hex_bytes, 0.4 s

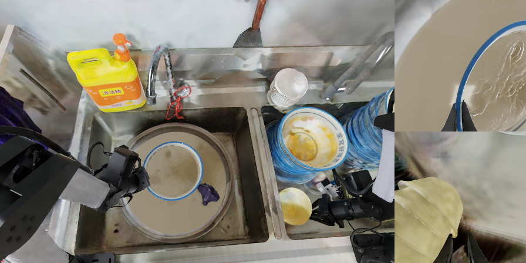R 396 784 60, -62 78 -6, 72 54 -43, 17. L -146 748 165, 28 90 33, 88 -38 29, 4. Camera 846, 3 91 41, 100 -4 0

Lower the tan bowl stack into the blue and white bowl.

7FF7FA7FE7FF80A80BD20800800800800800800FFF
